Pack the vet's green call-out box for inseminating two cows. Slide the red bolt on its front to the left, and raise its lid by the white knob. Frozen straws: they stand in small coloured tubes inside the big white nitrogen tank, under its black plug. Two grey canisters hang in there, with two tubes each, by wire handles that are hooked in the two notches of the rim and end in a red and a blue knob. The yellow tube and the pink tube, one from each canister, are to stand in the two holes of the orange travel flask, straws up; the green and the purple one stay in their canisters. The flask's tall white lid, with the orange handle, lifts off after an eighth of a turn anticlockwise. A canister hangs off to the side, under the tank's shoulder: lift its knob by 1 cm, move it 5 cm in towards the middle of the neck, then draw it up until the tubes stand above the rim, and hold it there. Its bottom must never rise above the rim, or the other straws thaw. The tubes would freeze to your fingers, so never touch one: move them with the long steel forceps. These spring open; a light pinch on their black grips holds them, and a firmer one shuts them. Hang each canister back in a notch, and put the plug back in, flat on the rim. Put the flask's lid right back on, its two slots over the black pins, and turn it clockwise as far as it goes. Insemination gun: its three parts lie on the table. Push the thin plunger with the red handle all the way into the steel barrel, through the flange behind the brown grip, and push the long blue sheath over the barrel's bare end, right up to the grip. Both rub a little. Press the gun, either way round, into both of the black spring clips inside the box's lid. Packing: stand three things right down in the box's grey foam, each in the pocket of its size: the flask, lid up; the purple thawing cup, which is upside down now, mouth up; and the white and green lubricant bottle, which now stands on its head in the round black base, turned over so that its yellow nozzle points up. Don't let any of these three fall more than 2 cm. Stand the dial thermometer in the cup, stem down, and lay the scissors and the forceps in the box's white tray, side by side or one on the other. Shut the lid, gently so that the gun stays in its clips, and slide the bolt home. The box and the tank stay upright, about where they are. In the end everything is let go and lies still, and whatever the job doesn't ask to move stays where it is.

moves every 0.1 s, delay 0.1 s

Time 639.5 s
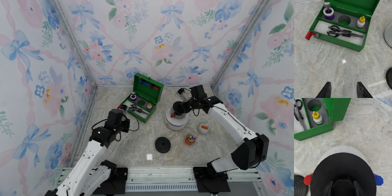C552 R558675367466582546580500560030 L469673339520572566596497474039

R499511505504500502500
R498514504504500502500
R498515504504500501500
R499514504503500501500
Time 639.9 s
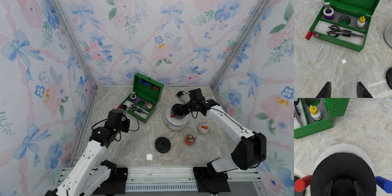C552 R558684367465582545580501560030 L469673339520572566596497474039

R499512503503500501500
R500510503
R500509501501500500500
R500503502
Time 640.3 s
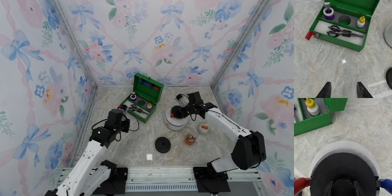C552 R558687367465582546580501560030 L469673339520572566596497474039

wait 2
R500502500
hold
R500502500
R501502500
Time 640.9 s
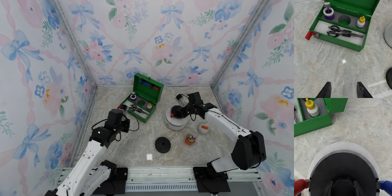C552 R558687367465581546580500560030 L469673339520572566596497474039

R501502499
R501502499
R500502499
R500502499
R501502499
R501502499
R501501499500500500523 L517497503505508496540
R500501500500500500523 L535494506510516491540
R501500496498500499515 L560501501514528488527
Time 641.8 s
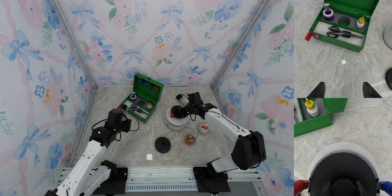C552 R558688368464581547580500560051 L472672340525569568595495470077

R503501490495500498500 L576511494515537486506
R507492482494496497500 L585516489516542485500
R511483473493492495500 L588513489518543484500
R522479465493482491500 L588512489519543483500
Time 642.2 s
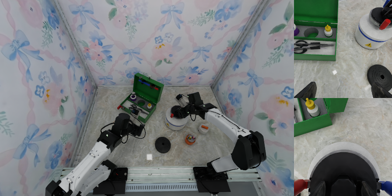C552 R558688365465583544578501562052 L495679337557557559576489436083

R534476464495473489500 L588510487520542482500
R551485465495468490500 L585511484519540481500
R561499462493465491500 L584509482520540480500
R566509459493466495483 L581512481519537480500
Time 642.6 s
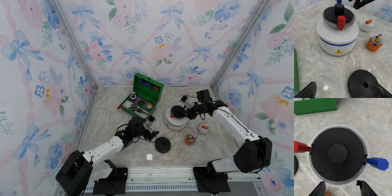C552 R574683359465587533563496577052 L522691334582545535544488411083

R564512458494465500483 L578517480517535481500
R562513461497469506490 L574517480515531483500
R560516464499473511500 L572512483515529483500
R558515468503481514500 L562507489513522485500
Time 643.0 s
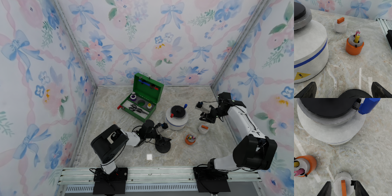C552 R604690350458588523545498589035 L548706329594533507510493401083

R554513471506488515500 L552510492510516488500
R538514481507494513500 L540512493506511492500
R523517490506497511500 L534514492504508495500
R496520493501496511500 L522511492502505497500
